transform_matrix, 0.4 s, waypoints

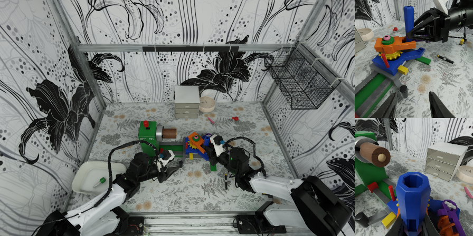R 307 -88 156, 77 60 -22, 61 -79 -1, 24. L 216 72 152, 43 -83 -36, -88 -47 0, 43. Camera -125 60 884, 64 -1 -77, -1 -100 0
right matrix: 0.180 0.614 0.768 0.307 0.134 -0.789 0.599 -0.088 0.974 -0.005 -0.224 0.156; gripper: 0.024
left matrix: 0.171 -0.884 0.435 0.216 -0.315 -0.467 -0.826 0.072 0.933 0.004 -0.359 0.152; gripper: 0.043

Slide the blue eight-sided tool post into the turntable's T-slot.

right matrix: 0.167 0.614 0.771 0.308 0.130 -0.789 0.600 -0.088 0.977 0.000 -0.212 0.154; gripper: 0.008
left matrix: 0.170 -0.884 0.435 0.216 -0.315 -0.467 -0.826 0.072 0.934 0.004 -0.358 0.152
